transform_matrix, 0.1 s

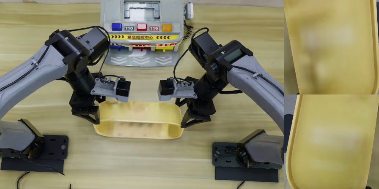R 93 -107 126, -45 47 -76, 89 17 -43, 66. L 91 111 131, -46 -32 -83, -89 12 45, 66. Camera -87 -10 1053, 24 1 -97, 4 -100 0
right matrix: 0.074 0.888 -0.453 0.093 0.866 0.168 0.471 -0.107 0.494 -0.428 -0.757 0.126; gripper: 0.066
left matrix: 0.046 -0.887 -0.460 0.091 -0.941 0.116 -0.317 0.111 0.334 0.448 -0.829 0.131; gripper: 0.066

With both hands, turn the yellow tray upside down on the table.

right matrix: 0.053 0.915 -0.400 0.093 0.880 0.146 0.451 -0.108 0.471 -0.376 -0.798 0.146; gripper: 0.025
left matrix: 0.043 -0.914 -0.404 0.093 -0.949 0.089 -0.303 0.115 0.313 0.396 -0.863 0.152; gripper: 0.025
